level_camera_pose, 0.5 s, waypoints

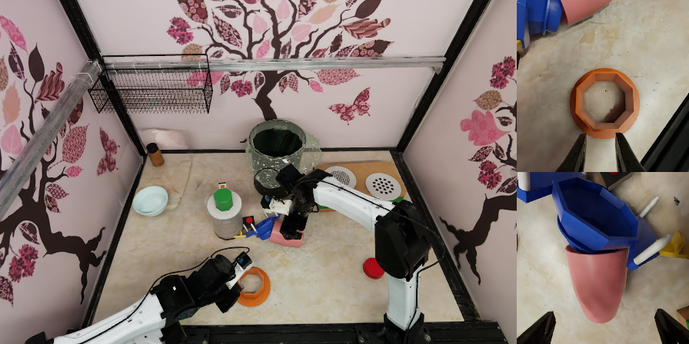R 99 802 453, -16 99 6, 32 0 95, 91. L -70 810 265, 45 80 40, 66 0 -76, 28. Camera 905, -1 76 65, 100 1 0
R525701363484599506532500595091 L483703316545580540566500424028

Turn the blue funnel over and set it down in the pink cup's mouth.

R522713362485599504532501595091
